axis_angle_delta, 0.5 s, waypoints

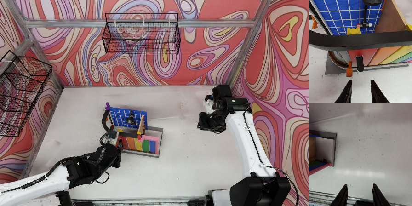R 281 -277 220, 29 18 -94, -2 -98 -19, 36. L 222 107 133, 73 -22 -65, -27 -96 2, 27. Camera -120 -59 872, 64 -1 -77, -1 -100 0

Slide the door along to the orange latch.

right position: 0.0 0.0 0.0; rotation: 0.25 0.73 0.63 0.1; gripper: 3.6
left position: 0.6 0.0 -0.1; rotation: 0.17 -0.92 0.35 3.3; gripper: 2.6
